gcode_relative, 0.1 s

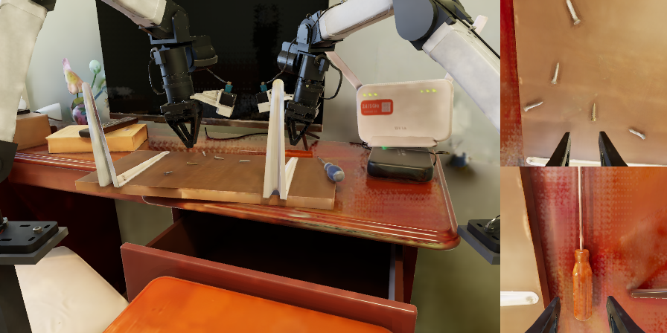R 403 -88 262, 6 21 -98, 96 -27 0, 46. L 313 151 281, 1 -14 -99, -100 7 -2, 29. Camera -436 -8 464, 95 4 -31, 3 -100 -2

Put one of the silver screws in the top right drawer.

T1 G91 G1 X0.2 Y-0.7 Z-0.3 A0.0 B0.0 C0.0 S45.2
T2 G91 G1 X0.4 Y0.5 Z0.0 A-0.2 B-0.1 C0.2 S28.6
